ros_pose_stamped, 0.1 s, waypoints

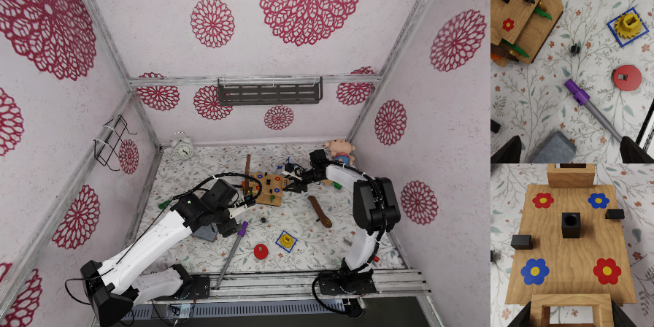R 390 -128 111, 15 76 -63, 98 -19 0, 54. L 186 102 218, 31 -37 -87, -92 -35 -18, 79. Camera -133 65 891, 64 -1 -77, -3 -100 -1
right_pose: {position: {x: 0.3896, y: -0.1283, z: 0.1110}, orientation: {x: -0.698, y: -0.574, z: -0.329, w: 0.273}}
right_gripper: {position: 0.0542}
left_pose: {position: {x: 0.1856, y: 0.1018, z: 0.2179}, orientation: {x: 0.784, y: -0.567, z: 0.244, w: 0.062}}
left_gripper: {position: 0.0792}

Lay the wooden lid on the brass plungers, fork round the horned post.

right_pose: {position: {x: 0.3897, y: -0.1274, z: 0.1023}, orientation: {x: -0.705, y: -0.572, z: -0.324, w: 0.265}}
right_gripper: {position: 0.0128}
left_pose: {position: {x: 0.1853, y: 0.1020, z: 0.2176}, orientation: {x: 0.784, y: -0.567, z: 0.244, w: 0.059}}
left_gripper: {position: 0.0790}
